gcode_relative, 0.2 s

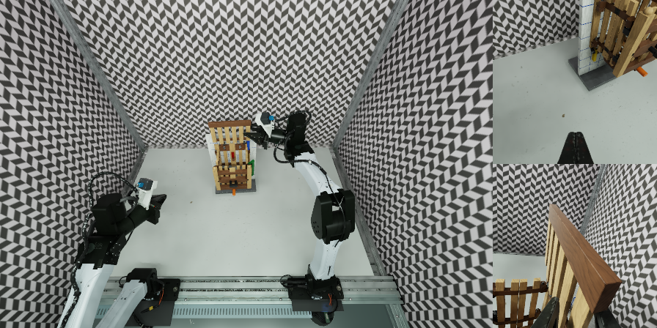R 470 -59 379, 29 96 0, 92 -28 29, 27. L 244 240 270, 82 -37 -44, -42 -91 -1, 0. Camera -113 -59 887, 63 1 -77, 0 -100 -1

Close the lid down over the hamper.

T1 G91 G1 X-12.2 Y-1.7 Z-5.1 A-3.3 B-11.0 C0.4 S28.0
T2 G91 G1 X0.0 Y0.0 Z-0.4
